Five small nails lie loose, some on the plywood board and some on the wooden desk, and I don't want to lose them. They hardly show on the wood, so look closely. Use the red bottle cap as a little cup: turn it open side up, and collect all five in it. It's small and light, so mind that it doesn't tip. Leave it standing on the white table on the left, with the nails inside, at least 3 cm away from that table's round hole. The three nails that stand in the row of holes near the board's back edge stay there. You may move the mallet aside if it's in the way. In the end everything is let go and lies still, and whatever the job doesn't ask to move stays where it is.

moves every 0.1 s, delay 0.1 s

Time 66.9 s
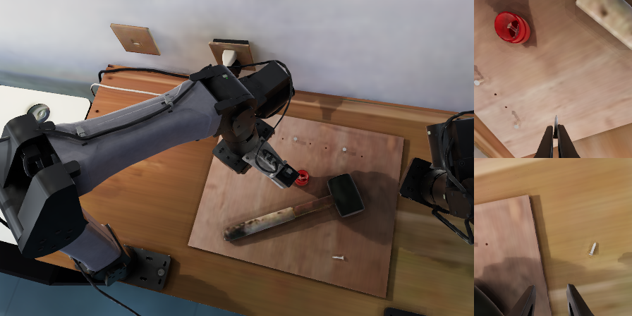C570 R574662290509593535590507458033 L494662302507600498434504425006

R535504503515517494500 L532492492511504512494
R532504503514517494500 L528493493511504512494
R526500505513513495500 L517494496509503510494
R520500506512512495500 L512495496508502509494
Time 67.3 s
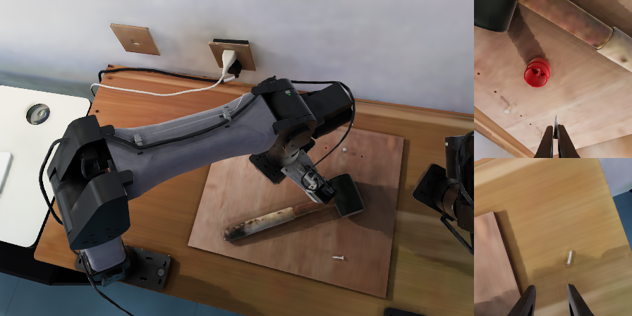C570 R582666288518590539584507446033 L508662298498600507428504431006

R517501506512511495500 L509496497507502508494
R516503503511511495500 L511497497507502507494
R515503502510510495500 L510497496506503506494
R514502503509509495500 L508496496506503505494
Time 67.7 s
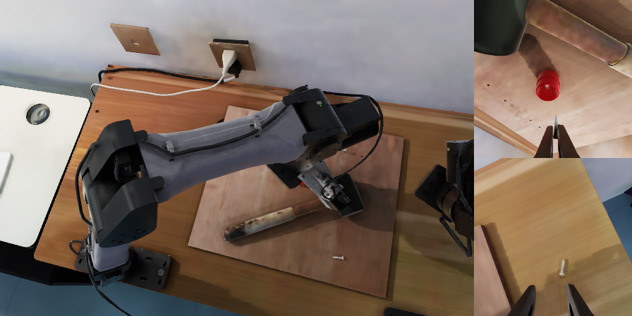C570 R585669289523588542580508441033 L513663298492599513426503433006

R513501503508509495500 L506495497505502504494
R513501502507508496500 L505495498505502504494
R512503500506508496500 L505495498504502504494
R512505499506508496500 L506496498504502504494
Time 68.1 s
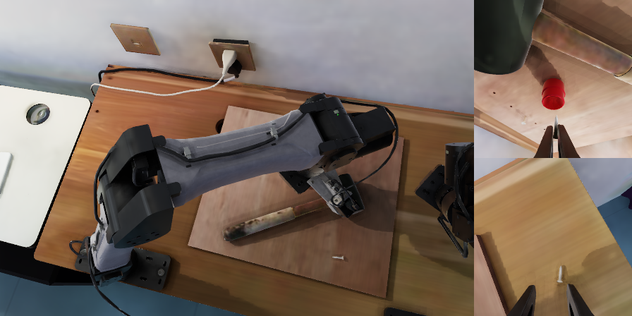C570 R587669290526585545577509437033 L516664297490598516424503435006

R512505498505507496500 L505496497504502504494
R510503499505506497500 L502495498504501503494
R509500499505505497500 L499494498503501502494
R508499499504505497500 L498493499502501502494
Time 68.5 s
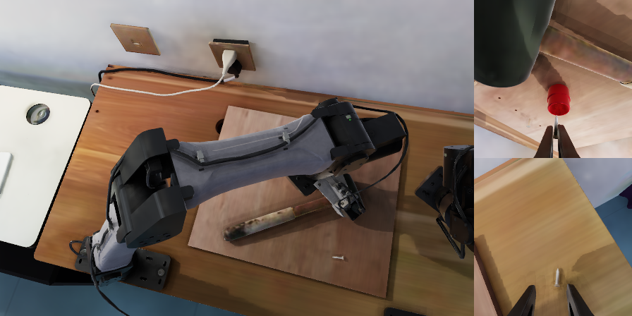C570 R588671290528585545576509435033 L518664297488598518423503436006

R508500498503505497500 L498493499
R508500498503504497500 L498493499
R507500498503503498500 L498494499
R505498499503502498500 L499495499
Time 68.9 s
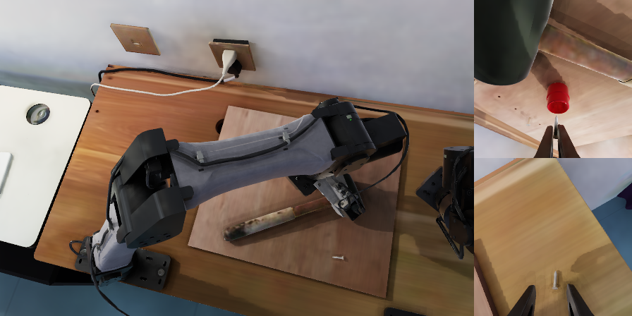C570 R589671289531584546574509434033 L517664297487597519423502436006

R502496501503501499500 L499496498
R500495503 L500497499
R500496502
R499498501
